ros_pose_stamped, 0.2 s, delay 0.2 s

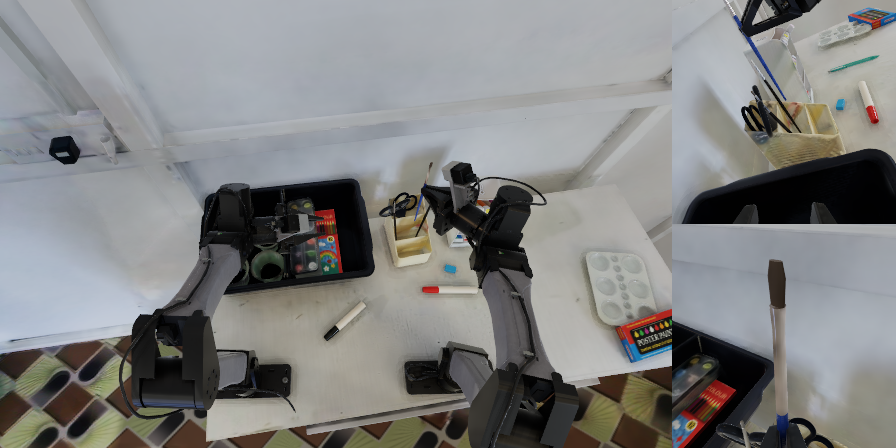R 342 -179 260, 78 58 -23, 59 -81 -4, 5. L 287 57 214, 17 -96 -21, -92 -8 -39, 30. Camera -89 15 900, 49 0 -87, -2 -100 -2
right_pose: {position: {x: 0.3415, y: -0.1790, z: 0.2599}, orientation: {x: -0.750, y: -0.230, z: -0.585, w: 0.206}}
right_gripper: {position: 0.0046}
left_pose: {position: {x: 0.2872, y: 0.0566, z: 0.2141}, orientation: {x: 0.483, y: -0.610, z: 0.554, w: 0.297}}
left_gripper: {position: 0.0295}

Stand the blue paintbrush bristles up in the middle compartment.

right_pose: {position: {x: 0.3417, y: -0.1790, z: 0.2357}, orientation: {x: -0.746, y: -0.236, z: -0.588, w: 0.206}}
right_gripper: {position: 0.0000}
left_pose: {position: {x: 0.2870, y: 0.0564, z: 0.2144}, orientation: {x: 0.483, y: -0.610, z: 0.554, w: 0.298}}
left_gripper: {position: 0.0294}
